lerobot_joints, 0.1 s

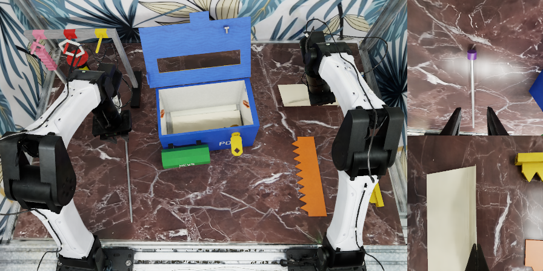R joints 3 131 113 -69 24 92, 462 -347 84, 7 -40 -91, -100 -2 -6, 1. L joints -6 113 87 -71 3 -16, 335 259 79, -15 -4 -99, 16 -99 1, 33. Camera 3 1 867, 40 2 -92, 0 -100 -2
{"right_j1.pos": 2.6, "right_j2.pos": 130.6, "right_j3.pos": 113.4, "right_j4.pos": -68.7, "right_j5.pos": 24.2, "right_j6.pos": 91.8, "right_grip.pos": 1, "left_j1.pos": -6.2, "left_j2.pos": 112.7, "left_j3.pos": 87.0, "left_j4.pos": -71.2, "left_j5.pos": 3.2, "left_j6.pos": -16.1, "left_grip.pos": 34}

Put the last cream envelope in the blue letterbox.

{"right_j1.pos": 2.7, "right_j2.pos": 128.3, "right_j3.pos": 119.6, "right_j4.pos": -75.2, "right_j5.pos": 24.4, "right_j6.pos": 92.4, "right_grip.pos": 0, "left_j1.pos": -6.3, "left_j2.pos": 112.4, "left_j3.pos": 87.0, "left_j4.pos": -71.9, "left_j5.pos": 2.8, "left_j6.pos": -16.1, "left_grip.pos": 36}
